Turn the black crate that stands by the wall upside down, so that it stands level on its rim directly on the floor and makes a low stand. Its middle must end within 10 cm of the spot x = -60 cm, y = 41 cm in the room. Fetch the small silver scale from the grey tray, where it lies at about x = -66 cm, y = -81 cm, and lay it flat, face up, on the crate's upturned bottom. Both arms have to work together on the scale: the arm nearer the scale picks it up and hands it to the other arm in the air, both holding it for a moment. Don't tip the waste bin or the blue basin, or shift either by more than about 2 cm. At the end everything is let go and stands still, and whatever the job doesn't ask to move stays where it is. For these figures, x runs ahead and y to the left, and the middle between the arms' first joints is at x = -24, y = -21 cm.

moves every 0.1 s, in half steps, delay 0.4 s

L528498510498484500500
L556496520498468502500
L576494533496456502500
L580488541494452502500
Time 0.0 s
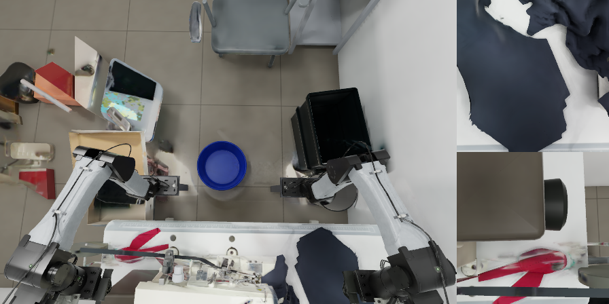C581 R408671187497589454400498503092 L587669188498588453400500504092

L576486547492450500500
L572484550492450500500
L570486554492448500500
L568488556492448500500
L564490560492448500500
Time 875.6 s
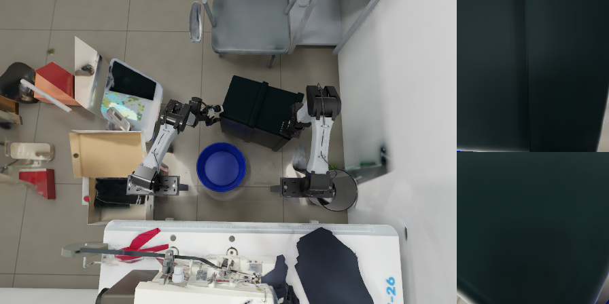C581 R490835360580557520525499403049 L577819328495600499593504464000

R592390495516536468500 L506522490
R500500500500500500500 L500500500
R500500500500500500500 L500500500
R506494500 L492500504
R506494498 L492502502
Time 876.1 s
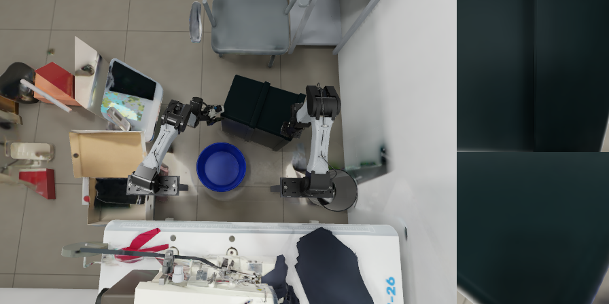C581 R493834360581554521524501403049 L578820328498600498593502464000

R508492494500504496500 L494502498
R508492492500506496500 L496504494
R510492490498506494500 L496504492
R510490488498508494500 L496506490
R510490488498508494500 L496506490
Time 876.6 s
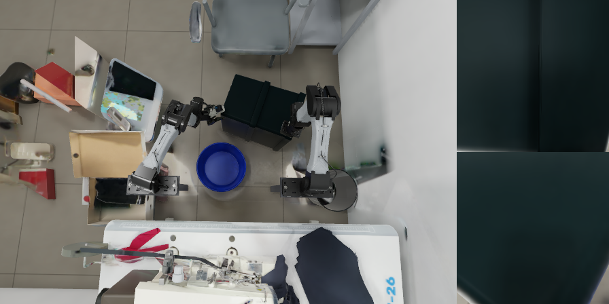C581 R492834361580555523526503403048 L578819329497600500593503465000

R510492488498508494500 L498502490
R510490490498506494500 L498498490
R510490490498506494500 L500494488
R508492490498506494500 L502492488
R508492490498506494500 L504492486
R508492490498506496500 L506492484
R508494492498506496500 L506492484
R508494494 L506492484
R506496496 L504492486
R506496500 L502492488
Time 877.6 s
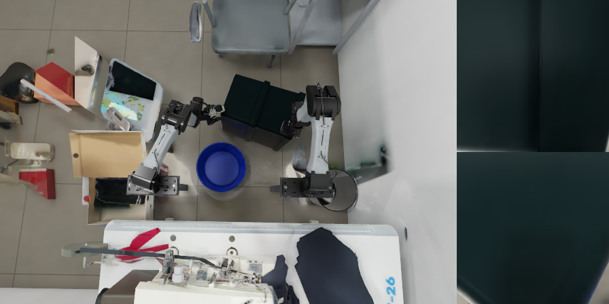C581 R492834361581555523526503403048 L578819330497600500594503465000

R504496500 L500492488
R504498502 L500492490
R504498502 L500492494
R504498504 L500492502
R504498504 L500492506
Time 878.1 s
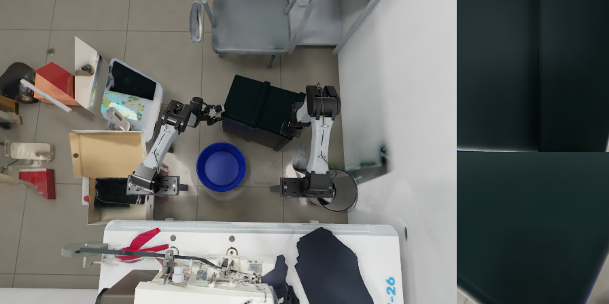C581 R493834360582554521524501403048 L578819329498600499594502465000

R504498504 L500492510
R502498506 L500492514
R502498506 L500494512
R502498506 L500498508
R502498506
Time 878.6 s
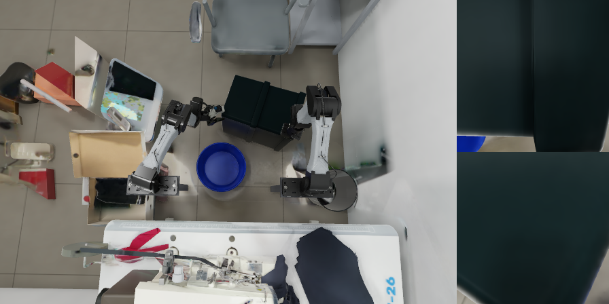C581 R493834359582553520523500403048 L578819326498600497594501465000

R502498506
R502498506
R502498506
R502498506 L504504504
R502498506 L508506504500500498500
